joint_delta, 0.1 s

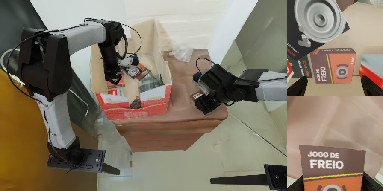R joints 52 109 70 -34 9 11, 268 -96 42, 30 13 -94, 63 -77 9, 77. L joints -15 117 90 -64 0 61, 369 305 59, -2 1 -100, -97 -25 2, 92. Camera -56 113 649, 48 8 -87, 9 -100 -4

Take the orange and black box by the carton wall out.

R502521489518501501478 L504502472529502509500
